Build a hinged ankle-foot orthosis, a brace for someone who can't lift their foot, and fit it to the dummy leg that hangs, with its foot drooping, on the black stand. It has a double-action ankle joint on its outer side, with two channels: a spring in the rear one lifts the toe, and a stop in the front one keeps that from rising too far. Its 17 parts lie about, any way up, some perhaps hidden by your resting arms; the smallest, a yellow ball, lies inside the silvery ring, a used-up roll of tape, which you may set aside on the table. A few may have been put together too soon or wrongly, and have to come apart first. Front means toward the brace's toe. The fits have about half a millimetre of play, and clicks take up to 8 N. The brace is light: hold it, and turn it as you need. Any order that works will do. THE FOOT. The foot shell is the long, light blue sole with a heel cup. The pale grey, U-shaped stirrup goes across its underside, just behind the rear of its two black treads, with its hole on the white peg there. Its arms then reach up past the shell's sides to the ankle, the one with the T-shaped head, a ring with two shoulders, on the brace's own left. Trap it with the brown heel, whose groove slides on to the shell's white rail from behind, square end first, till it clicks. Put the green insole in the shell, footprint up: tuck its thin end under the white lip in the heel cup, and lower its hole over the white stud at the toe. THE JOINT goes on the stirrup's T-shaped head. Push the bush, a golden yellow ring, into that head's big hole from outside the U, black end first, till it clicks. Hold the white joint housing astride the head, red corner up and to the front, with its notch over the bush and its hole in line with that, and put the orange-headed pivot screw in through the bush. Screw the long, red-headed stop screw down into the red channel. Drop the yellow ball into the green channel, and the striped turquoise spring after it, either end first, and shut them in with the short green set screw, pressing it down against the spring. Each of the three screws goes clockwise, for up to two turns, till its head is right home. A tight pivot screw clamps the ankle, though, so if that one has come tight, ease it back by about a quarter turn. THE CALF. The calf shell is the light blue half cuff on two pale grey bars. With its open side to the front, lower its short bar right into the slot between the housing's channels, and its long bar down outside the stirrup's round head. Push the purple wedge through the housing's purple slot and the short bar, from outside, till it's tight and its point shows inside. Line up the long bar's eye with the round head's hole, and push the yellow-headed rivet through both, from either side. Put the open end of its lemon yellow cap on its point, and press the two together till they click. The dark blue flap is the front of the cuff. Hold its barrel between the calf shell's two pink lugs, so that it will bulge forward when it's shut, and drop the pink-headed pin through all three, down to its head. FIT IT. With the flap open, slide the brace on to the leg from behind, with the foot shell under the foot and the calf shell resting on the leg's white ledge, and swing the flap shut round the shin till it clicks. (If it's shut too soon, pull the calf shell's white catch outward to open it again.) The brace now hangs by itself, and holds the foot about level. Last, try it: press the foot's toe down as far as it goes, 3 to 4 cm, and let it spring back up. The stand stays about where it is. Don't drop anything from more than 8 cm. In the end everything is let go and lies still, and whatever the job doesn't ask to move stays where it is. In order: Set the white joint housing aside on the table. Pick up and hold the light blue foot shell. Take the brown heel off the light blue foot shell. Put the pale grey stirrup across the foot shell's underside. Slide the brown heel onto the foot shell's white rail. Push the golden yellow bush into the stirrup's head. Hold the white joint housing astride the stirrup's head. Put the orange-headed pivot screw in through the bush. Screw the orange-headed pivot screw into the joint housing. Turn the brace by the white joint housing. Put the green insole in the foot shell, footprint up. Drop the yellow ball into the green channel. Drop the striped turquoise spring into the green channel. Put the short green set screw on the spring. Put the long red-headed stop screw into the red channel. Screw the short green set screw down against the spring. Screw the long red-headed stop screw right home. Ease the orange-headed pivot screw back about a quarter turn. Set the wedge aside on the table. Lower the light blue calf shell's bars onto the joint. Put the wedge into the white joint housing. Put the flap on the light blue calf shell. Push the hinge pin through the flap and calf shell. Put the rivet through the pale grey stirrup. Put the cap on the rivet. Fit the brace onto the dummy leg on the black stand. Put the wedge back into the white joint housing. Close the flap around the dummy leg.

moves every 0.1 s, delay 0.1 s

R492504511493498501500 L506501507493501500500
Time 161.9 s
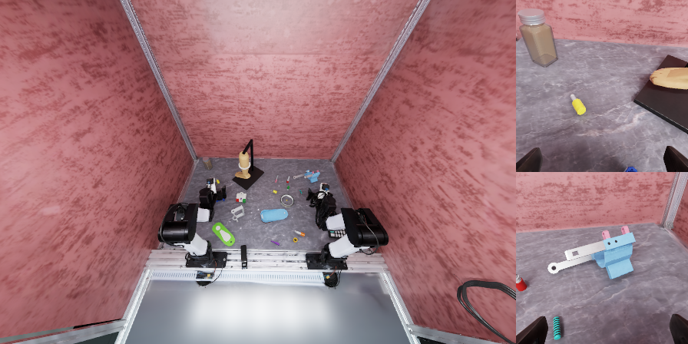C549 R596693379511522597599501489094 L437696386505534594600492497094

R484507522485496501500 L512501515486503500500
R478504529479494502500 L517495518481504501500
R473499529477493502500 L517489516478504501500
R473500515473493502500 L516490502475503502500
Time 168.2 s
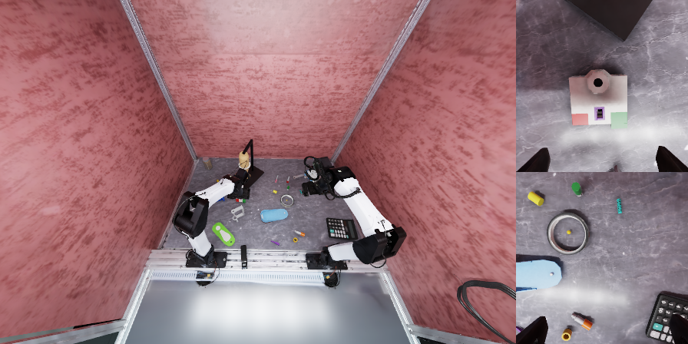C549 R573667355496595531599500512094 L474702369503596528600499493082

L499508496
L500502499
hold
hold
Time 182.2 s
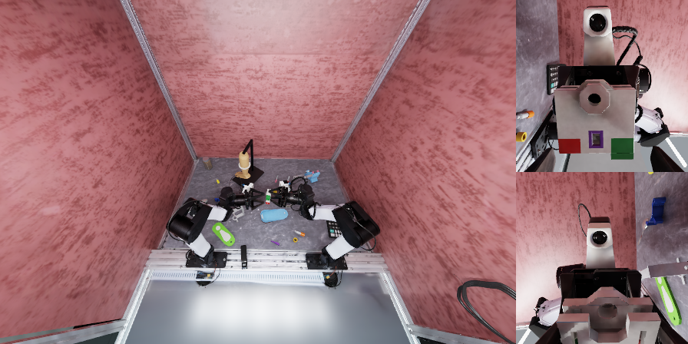C549 R514672355403505522504600492063 L509671349600498508498400509074

L488504495
L491504495
L493504496
L496505496
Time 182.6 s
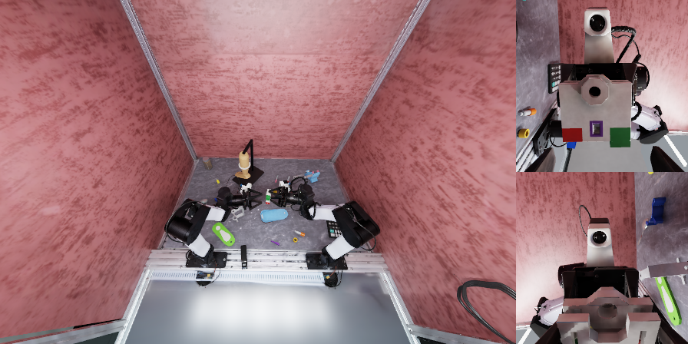C549 R514672355403505522504600492063 L507670348600498508497400508074

L496505496
L497505497
L497505497
L497504498
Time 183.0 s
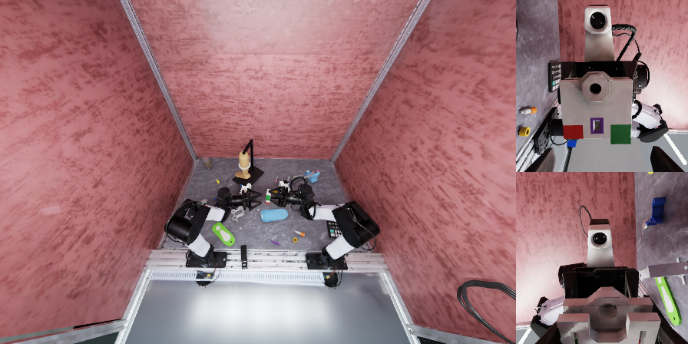C549 R514672355403505522504600492063 L506671348600498507498400509074

L498502499
hold
hold
hold
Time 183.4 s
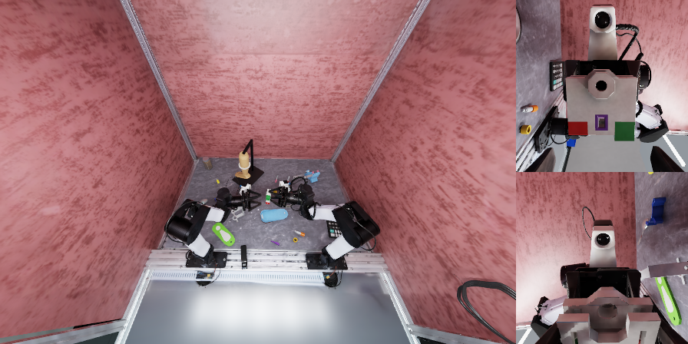C549 R514672355403505522504600492063 L506672348600499507498401510074

R514507503500500493490
R527515506500500485490
R525512505500500486490
R528511503501498483490
R530518499499495479490
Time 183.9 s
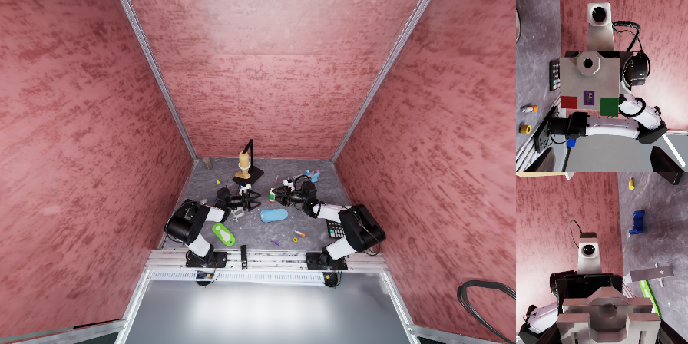C549 R521676359405517526516598494063 L506672347600499507498401510074

R524517495497495483490
R530520494497496481490
R533524490496495478490
R526517491496495483490
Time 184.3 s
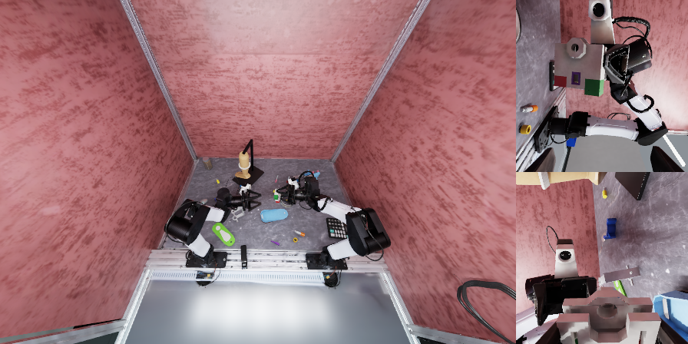C549 R530682361410536524535593494063 L506672347600499507498401510074

R532517494497496481490
R534524492496496478490
R528521492495497482490
R532523493495498480490
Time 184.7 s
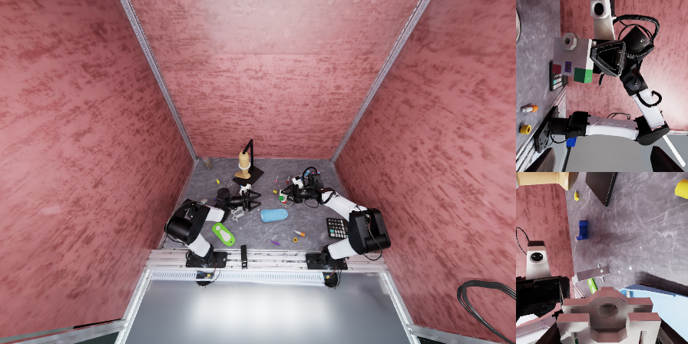C549 R539685363418552524553585496063 L506672347600499507498401510074

R535526491494498478490
R530520493495498483490
R533520494495498481490
R536522494495498479490
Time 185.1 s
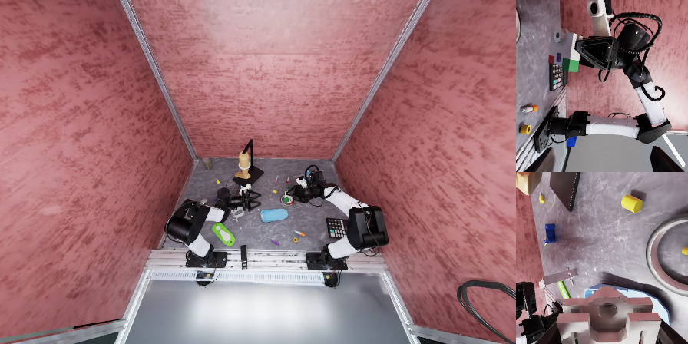C549 R548691363429566523568574497063 L506672347600499507498401510074

R529517494495499483490
R532518494495499481490
R536521494494499479490
R529516495494499483490
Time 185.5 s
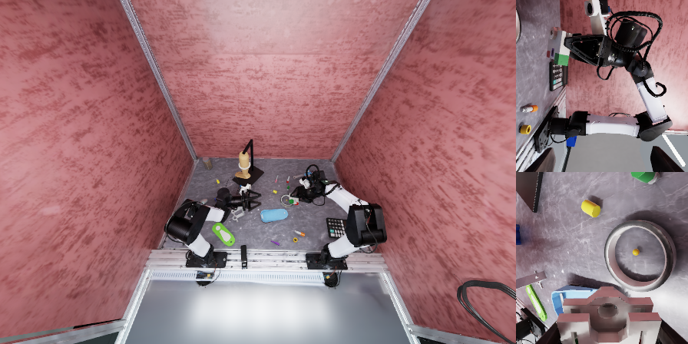C549 R558697364443579523581559498063 L506672347600499507498401510074

R534518495495500481490
R537519494495500479490
R530515494495500483490
R534517496495500481490
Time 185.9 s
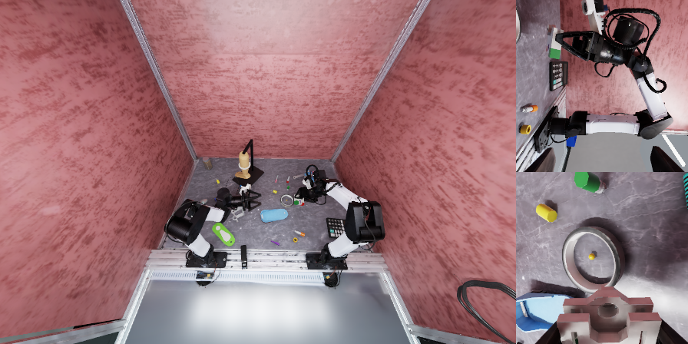C549 R568702366460589523591542498063 L506672347600499507498401510074

R538518496495500479490
R531515495495501483490
R533515495495501482490
R532514496495501482490
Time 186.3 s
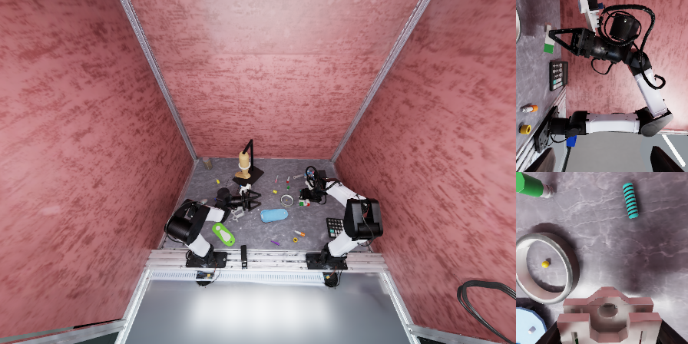C549 R577707366476595522597525499063 L506672347600499507498401510074

R532514496495501483490
R528515497496501486490
R523514497497501489490
R518514496497501491490
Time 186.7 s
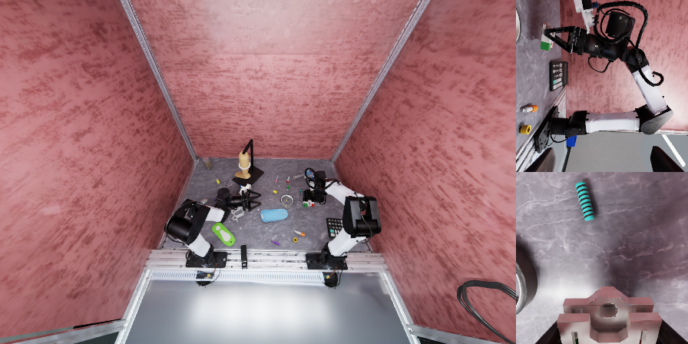C549 R585711368491597521600510499063 L506672347600499507498401510074

R514515493496502493490
R512516490495502494490
R510515487494502496490
R507515486494502498490
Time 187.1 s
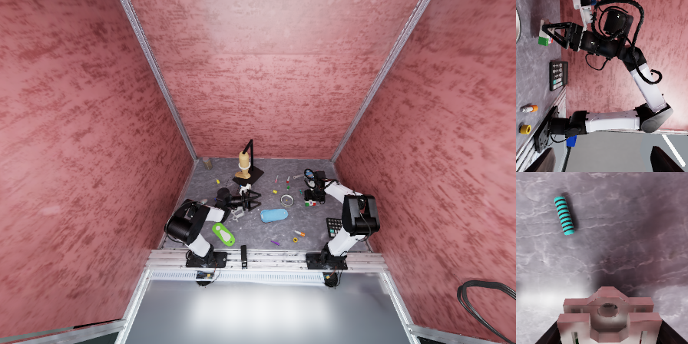C549 R587713370496597523600504500063 L506672347600499507498401510074

R505516486494502499490
R504517485494502500490
R504516485493502500490
R504513485493502500490
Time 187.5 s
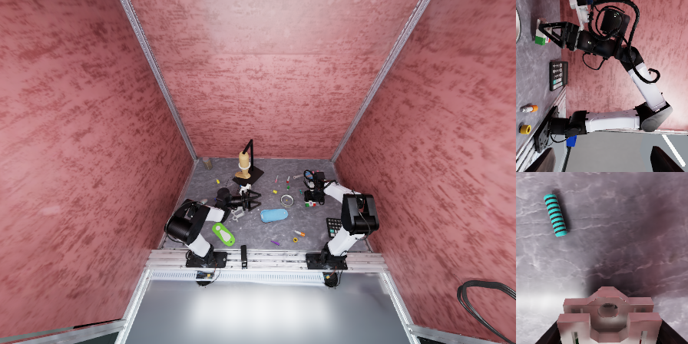C549 R588715369497597523600503500063 L506672347600499507498401510074

R504510486494502500490
R503508486494502500490
R503508485494502500490
R503507486494502500490
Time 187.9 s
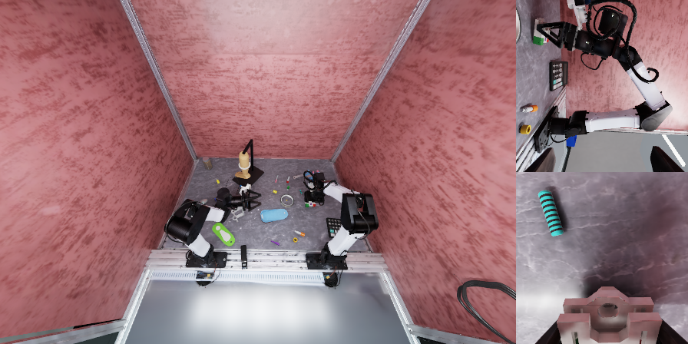C549 R588716369497597522600503500063 L506672347600499507498401510074

R502506488495502500490
R501504491496502500490
R501504491496501500490
R501504492496501500490
R501503492497501500490
R500503493497501500490
R500503494
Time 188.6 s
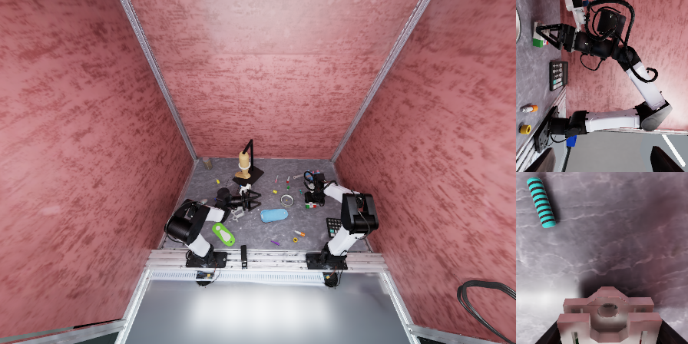C549 R589717368498598521600503499063 L506672347600499507498401510074

R500503494497501500514
R500503495498500500513
R499503496498500501512
R499498505
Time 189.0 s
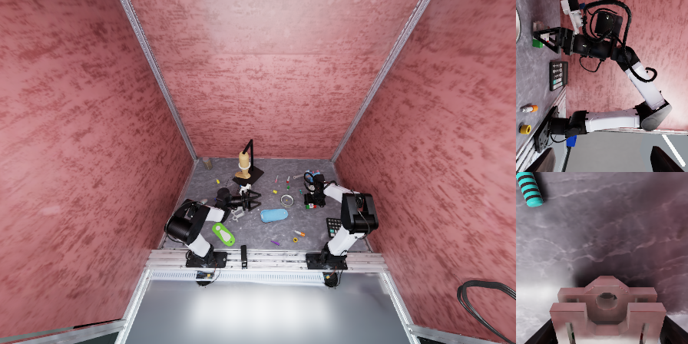C549 R589719362498599513600502497075 L506672347600499507498401510074

R498493513505499501500
R498493513506499500500
R499493513506499500500
R499493512505499500500
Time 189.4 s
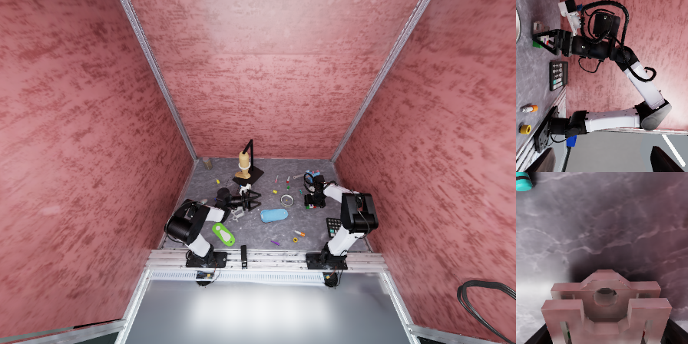C549 R589719363498599514600502497075 L506672347600499507498401510074

R497480508504498500500
R495467503503497500500
R485466499503490501514
R476470494502483502514
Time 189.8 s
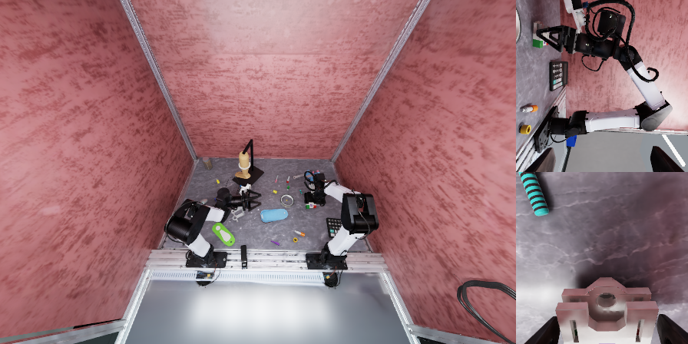C549 R589713366498598519600502498081 L506672347600499507498401510074

R467482492500476503508
R463491491499473504500
R462493492500472505500
R462493493501471505500
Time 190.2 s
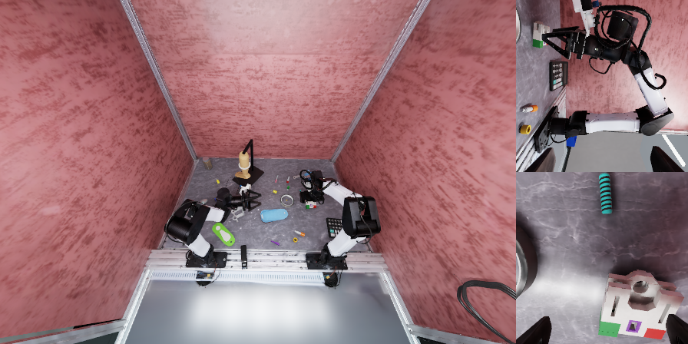C549 R579709365491598519598505521088 L506672347600499507498401510074

R461492494502471505500
R461492494502471505500
R462492492503471506500
R462493491502471506500
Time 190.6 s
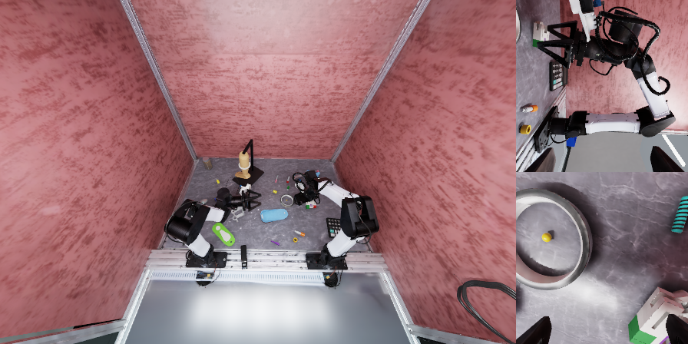C549 R568708365483597517588508547088 L506672347600499507498401510074

R462493489502471506500
R461492489503471506500
R461493487503471506500
R462494486503471506500
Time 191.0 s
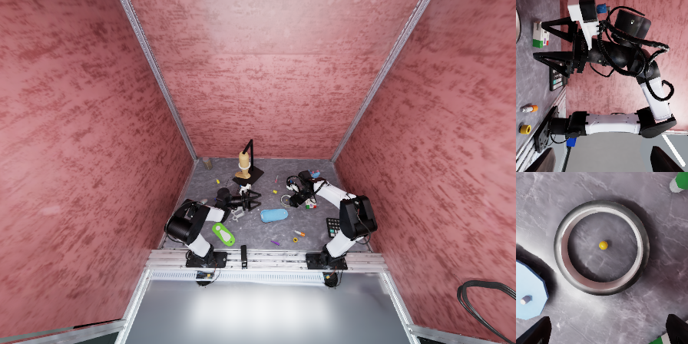C549 R557707362474596514572509569088 L506672347600499507498401510074

R463493485503471507500
R463492485503471507500
R463492484503471508500 L493502509504495504500
R463492482503471508500 L485503518507491507500
